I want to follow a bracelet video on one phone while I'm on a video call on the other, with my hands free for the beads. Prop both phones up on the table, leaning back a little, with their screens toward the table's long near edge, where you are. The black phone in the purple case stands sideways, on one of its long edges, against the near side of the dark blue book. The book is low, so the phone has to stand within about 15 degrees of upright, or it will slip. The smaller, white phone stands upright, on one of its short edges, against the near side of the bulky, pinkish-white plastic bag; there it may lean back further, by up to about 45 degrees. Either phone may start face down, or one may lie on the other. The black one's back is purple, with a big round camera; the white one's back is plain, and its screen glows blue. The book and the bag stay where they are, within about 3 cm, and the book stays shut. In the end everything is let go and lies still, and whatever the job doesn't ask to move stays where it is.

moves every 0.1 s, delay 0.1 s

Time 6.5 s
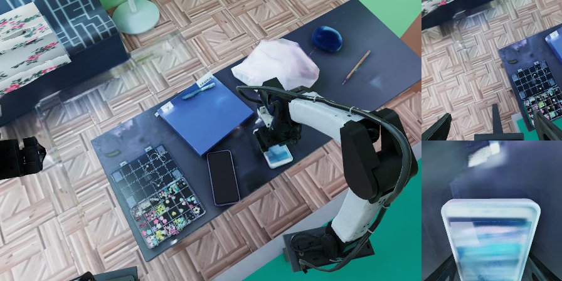C567 R557715334502600499594499535074 L414641302494588547599498516092

R496464507503500501490
R495456515507500504490
R495450519510501506490
R498451524513502512490
R502453529517503517490
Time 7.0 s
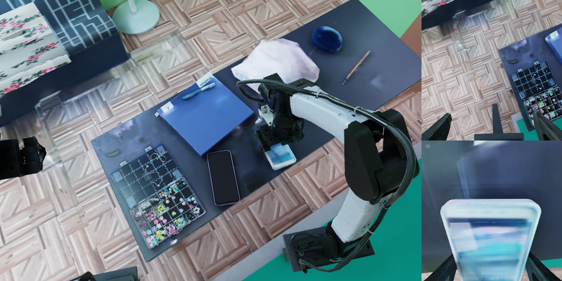C567 R557708332501600493594501534074 L414641302494588547599498516092

R506461531520502521490
R507468530521500522490
R510474522521498522490
R511475520522497522490
R514470521526496522490
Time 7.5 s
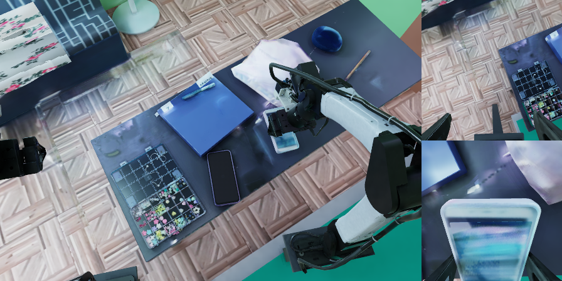C567 R562703343477596515594518529074 L414641302494588547599498516092

R515465524530494521490
R518464529533493519490
R519464533536491517490
R521466534537490513490
R522467532537489510490
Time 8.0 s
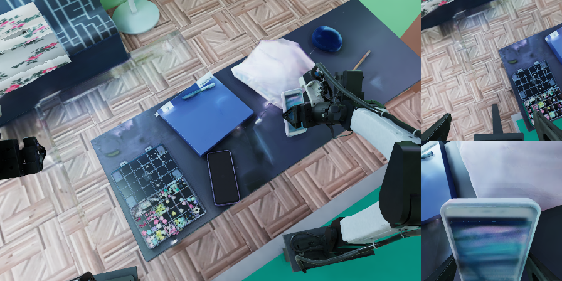C567 R573699357456575549588527539074 L414641302494588547599498516092

R522470524534489507490
R522476517530489505490
R519481509526489502490
R517483507525490500490
R510490505521491499490
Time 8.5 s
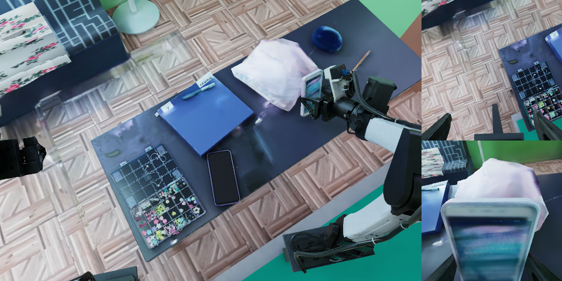C567 R585693368447545572584512554074 L414641302494588547599498516092

R505497505516492499490
R497504505509494500490
R494507507506496500490
R494504508504497500490
R494502508503498500490
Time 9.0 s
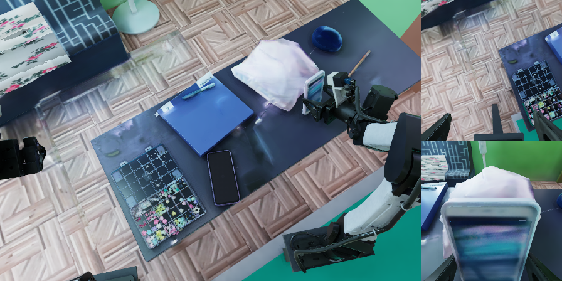C567 R587697370444534575581503559074 L414641302494588547599498516092

R494495507503498500490
R495490506503498499490
R495490505503499500490
R495490505503499500490
R495490505503499500490
